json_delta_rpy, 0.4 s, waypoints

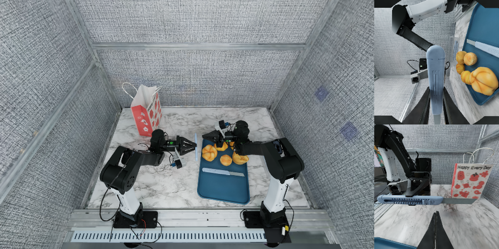R 351 -30 188, -1 100 -1, 100 1 -1, 0. L 289 27 190, -3 -100 0, 0 0 -100, 23. Camera -133 60 876, 63 0 -77, 0 -100 0

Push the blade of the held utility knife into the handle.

{"right": {"position": {"x": -11.1, "y": 39.8, "z": -1.0}, "rotation": {"roll": -0.1, "pitch": 0.9, "yaw": -0.2}}, "left": {"position": {"x": 0.3, "y": -0.5, "z": -0.2}, "grip": 0.00}}
